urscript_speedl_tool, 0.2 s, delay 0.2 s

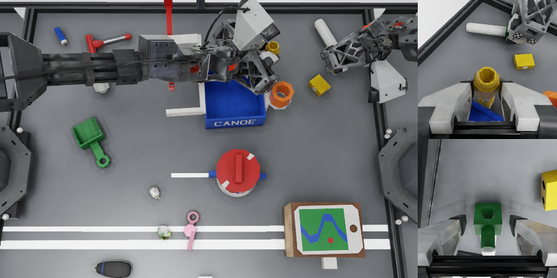R 301 800 436, -12 95 30, -92 0 -38, 54. L 119 693 390, 67 60 44, 55 0 -84, 28. Camera 821, -1 96 29, 100 1 0

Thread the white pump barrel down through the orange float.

speedl(in_tool([0.000, -0.002, 0.002, 0.00, 0.00, 0.00]), a=5) # right
rq_move(52) # right
speedl(in_tool([0.000, 0.000, 0.000, 0.00, 0.00, 0.00]), a=5) # left
rq_move(255) # left
